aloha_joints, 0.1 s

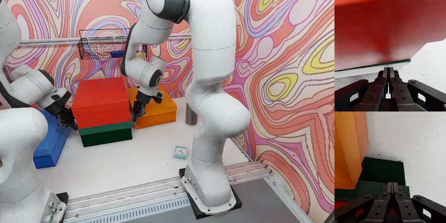R joints -81 -9 108 -150 66 143 5, 370 -72 113, -6 45 -89, -99 -16 -2, 1. L joints 15 -2 -19 -156 -48 142 91, 370 218 113, -5 -44 -90, -99 14 -1, 1. Camera -460 -37 644, 83 -21 -52, -25 -97 0
[0.255, -0.037, -0.325, -2.720, -0.838, 2.482, 1.583, 0.02, -1.419, -0.154, 1.883, -2.615, 1.153, 2.491, 0.084, 0.01]

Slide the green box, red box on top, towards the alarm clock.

[0.209, -0.151, -0.364, -2.813, -0.886, 2.372, 1.540, 0.00, -1.448, 0.225, 1.875, -2.755, 0.858, 2.597, 0.262, 0.00]
